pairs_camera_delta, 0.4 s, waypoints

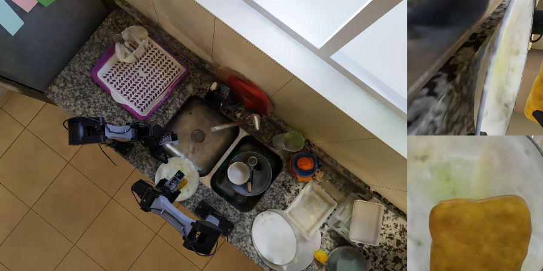R -136 235 1232, 29 -8 95, 76 62 -18, 50. L -182 121 1286, 49 78 39, 27 29 -92, 3. Camera 1473, 0 -7 -100

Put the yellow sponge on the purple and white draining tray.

R: position x=+15 y=+11 z=+1 rotation rx=-2.2 ry=+8.1 rz=-0.7 grip=-41 | L: position x=-13 y=-9 z=+25 rotation rx=+3.3 ry=-6.1 rz=-2.8 grip=-3
